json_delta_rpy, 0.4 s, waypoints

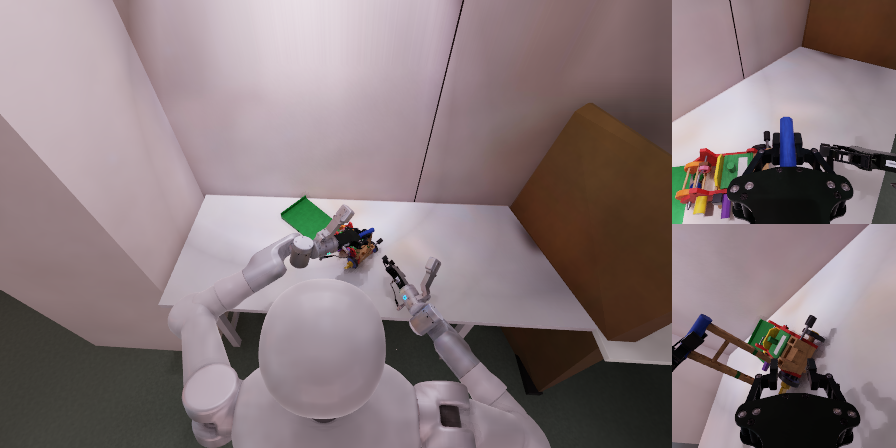R 510 -181 125, 92 34 -21, 6 -63 -77, 34. L 553 -91 228, 55 -76 -34, -80 -60 5, 16. Camera -122 -31 1109, 63 4 -78, 4 -100 -1

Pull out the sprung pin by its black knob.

{"right": {"position": {"x": 68.7, "y": -6.0, "z": -29.1}, "rotation": {"roll": 19.3, "pitch": 12.2, "yaw": 1.1}, "grip": 0.45}, "left": {"position": {"x": 1.1, "y": -42.2, "z": -8.1}, "rotation": {"roll": 9.6, "pitch": -17.4, "yaw": 4.2}, "grip": 0.01}}
